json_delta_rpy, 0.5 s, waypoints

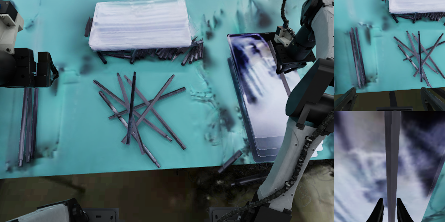R 445 -380 85, 0 -1 -100, 10 -99 1, 21. L 280 272 303, 45 -3 -89, 1 -100 3, 93. Camera 3 -1 709, 43 -1 -90, 0 -100 1

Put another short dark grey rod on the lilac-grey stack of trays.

{"right": {"position": {"x": -14.2, "y": 120.9, "z": 48.5}, "rotation": {"roll": 1.6, "pitch": -0.3, "yaw": -1.4}}, "left": {"position": {"x": 0.0, "y": 0.0, "z": 0.1}}}
